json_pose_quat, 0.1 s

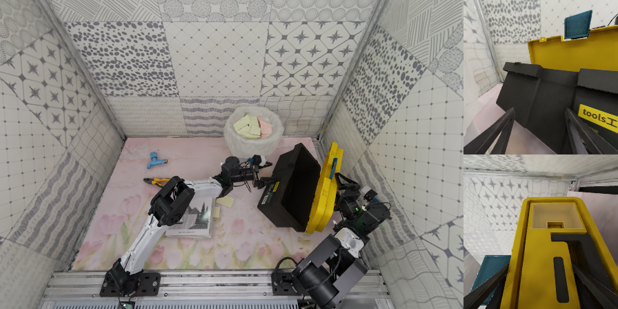R 296 -450 214, 99 14 -9, -9 -4 -100, 86. L 392 -232 155, 12 -99 1, -99 -12 -2, 75. Camera -113 -58 887, 63 0 -77, -1 -100 0
{"right": {"position": [0.296, -0.450, 0.214], "rotation": [0.503, -0.565, 0.476, -0.448], "gripper": 0.086}, "left": {"position": [0.392, -0.232, 0.155], "rotation": [0.465, 0.520, -0.471, 0.539], "gripper": 0.075}}

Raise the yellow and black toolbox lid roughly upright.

{"right": {"position": [0.296, -0.434, 0.234], "rotation": [0.577, -0.538, 0.472, -0.394], "gripper": 0.045}, "left": {"position": [0.367, -0.240, 0.140], "rotation": [0.482, 0.524, -0.495, 0.499]}}
